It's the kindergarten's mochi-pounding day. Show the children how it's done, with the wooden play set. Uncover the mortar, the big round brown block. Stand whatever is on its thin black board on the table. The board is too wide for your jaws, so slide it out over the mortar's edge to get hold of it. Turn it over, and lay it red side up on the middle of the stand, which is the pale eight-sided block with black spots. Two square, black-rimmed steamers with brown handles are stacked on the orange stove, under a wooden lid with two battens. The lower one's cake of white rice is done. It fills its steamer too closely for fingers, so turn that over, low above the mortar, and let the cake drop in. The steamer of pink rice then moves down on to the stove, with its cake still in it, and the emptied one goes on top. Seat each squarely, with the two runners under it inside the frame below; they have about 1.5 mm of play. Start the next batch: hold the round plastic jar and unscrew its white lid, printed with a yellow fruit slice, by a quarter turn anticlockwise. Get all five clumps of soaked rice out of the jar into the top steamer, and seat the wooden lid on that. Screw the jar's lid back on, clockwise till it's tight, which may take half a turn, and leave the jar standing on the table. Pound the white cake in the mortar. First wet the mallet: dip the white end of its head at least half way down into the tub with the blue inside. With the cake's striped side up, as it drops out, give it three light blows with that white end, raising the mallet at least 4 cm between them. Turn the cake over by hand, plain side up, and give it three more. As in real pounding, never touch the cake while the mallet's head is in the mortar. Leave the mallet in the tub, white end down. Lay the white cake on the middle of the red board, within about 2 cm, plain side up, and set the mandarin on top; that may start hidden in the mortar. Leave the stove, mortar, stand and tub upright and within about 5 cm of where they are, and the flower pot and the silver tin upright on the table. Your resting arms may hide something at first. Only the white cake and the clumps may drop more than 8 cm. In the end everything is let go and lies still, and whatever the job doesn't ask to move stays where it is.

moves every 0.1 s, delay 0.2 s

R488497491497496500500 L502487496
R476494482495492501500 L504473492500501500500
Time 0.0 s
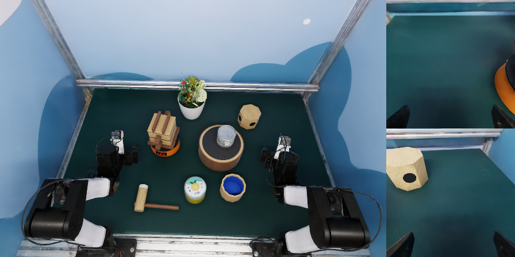C556 R592708362519543588598496481094 L431711368502546589600501498095

R477493482496492501500 L503472493
R468481479496489501500 L503459487
R460476475493486501500 L503455481
R449470472491483501500 L510446479497502500500
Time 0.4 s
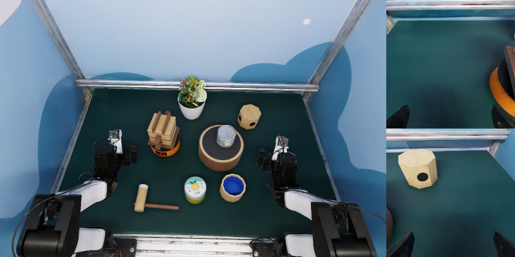C556 R586704359513544589599496487094 L431704365502545589600501497095

R448468475490483500500 L517442482496503500500
R452480482487485500500 L523458487492504500480
R457491486484487499500 L523476489489503501480
R463495490485489499500 L521487491488501501490
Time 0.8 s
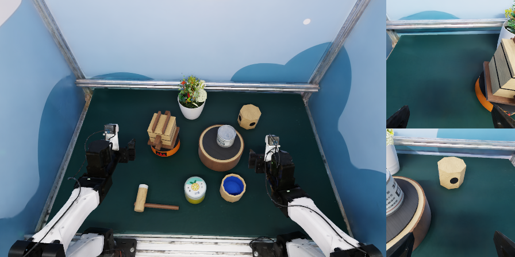C556 R570692353496546589600497506094 L436685360506542591600501493090

R464491497487490500500 L524487496489501501500
R463487503490490500500 L528483502491501501500
R463485506491490501500 L530483507491502501500
R466488510493491501500 L531483508492502500500
